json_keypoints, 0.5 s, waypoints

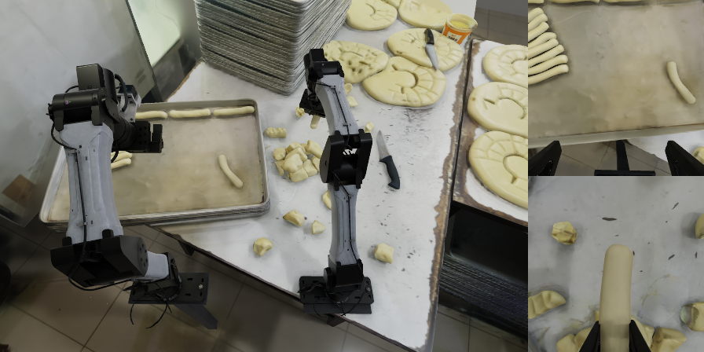R 531 -200 149, 35 -18 -92, -37 -93 4, 24. L 270 278 293, 42 0 -91, 3 -100 1, 95. Camera -174 -16 867, 53 -1 -85, 1 -100 2
{"right": {"points": [489.6, -178.1, 259.6, 539.4, -179.6, 148.2, 523.0, -220.5, 150.2]}, "left": {"points": [219.6, 277.9, 401.7, 272.1, 220.6, 293.8, 268.7, 335.1, 292.2]}}

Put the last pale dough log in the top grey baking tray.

{"right": {"points": [445.7, -11.3, 250.2, 490.9, 26.9, 143.7, 503.3, -13.5, 142.8]}, "left": {"points": [219.6, 277.9, 401.7, 272.1, 220.5, 293.9, 268.7, 335.1, 292.2]}}
